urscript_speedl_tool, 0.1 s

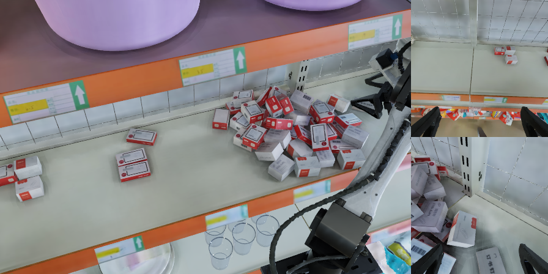R 398 674 781, -71 45 55, 58 -8 81, 89. L -447 498 218, -28 53 80, 94 -4 35, 93. Camera 737, 0 73 68, 100 0 0

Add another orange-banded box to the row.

speedl(in_tool([0.007, -0.009, 0.006, 0.03, 0.01, 0.05]), a=5) # right
rq_move(9) # right
speedl(in_tool([0.000, 0.000, 0.000, 0.00, 0.00, 0.00]), a=5) # left
rq_move(0) # left
